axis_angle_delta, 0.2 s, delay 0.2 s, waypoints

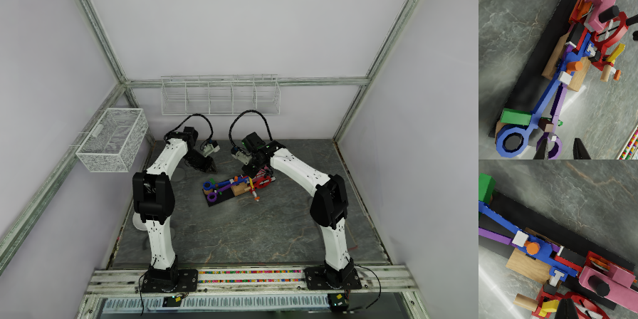R 415 0 156, 35 24 -90, 78 -61 14, 0. L 404 159 160, 3 -56 -83, -55 -70 45, 22. Camera -114 58 871, 64 -2 -77, -2 -100 1

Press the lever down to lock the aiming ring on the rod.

right position: -2.7 -1.7 -2.7; rotation: -0.55 0.84 0.01 9.8
left position: -0.1 0.0 -0.1; rotation: 0.16 -0.75 0.64 0.5; gripper: 2.1
